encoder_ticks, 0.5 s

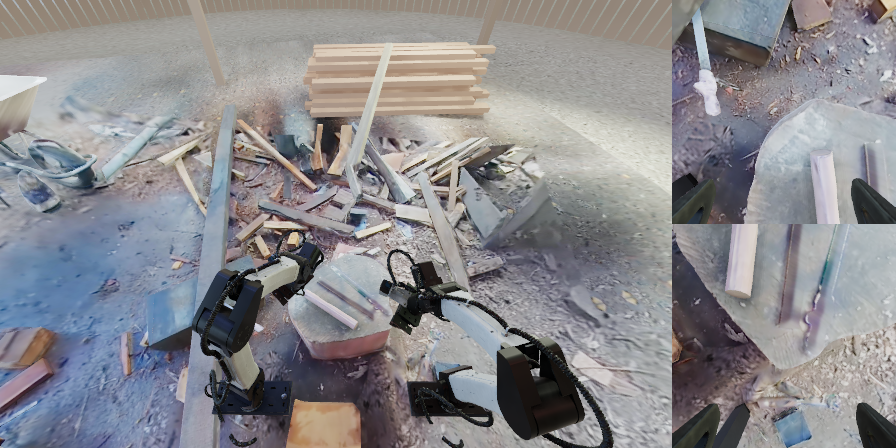R joints 14 73 37 -37 -18 -44, 228 -161 346, 20 36 -91, 87 -49 0, 93. L joints -23 101 60 -42 -24 -71, 322 204 328, 26 33 -91, 76 -65 -2, 93. Camera -107 22 1157, 66 2 -75, 1 -100 -2
2208,2883,2475,1629,1847,1546,93,1781,3195,2725,1575,1777,1238,93

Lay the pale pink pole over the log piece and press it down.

2208,2883,2474,1629,1847,1546,94,1673,3315,2848,1483,1722,1044,94
